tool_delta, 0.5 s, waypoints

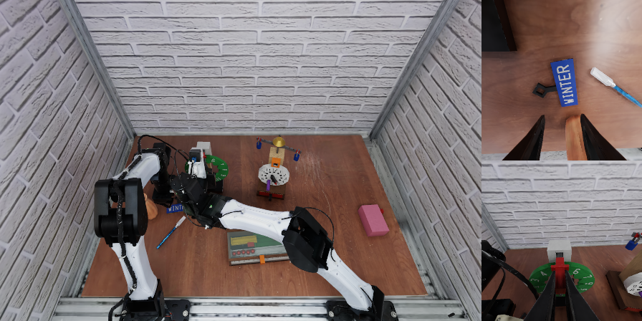R -130 661 515, 1 13 99, 100 1 -1, 13. L -271 840 477, -1 100 -1, 0 -1 -100, 50. Camera 896, 0 79 62, 100 0 0

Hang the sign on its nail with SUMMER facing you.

R501499513500500500487 L500500500500500500499
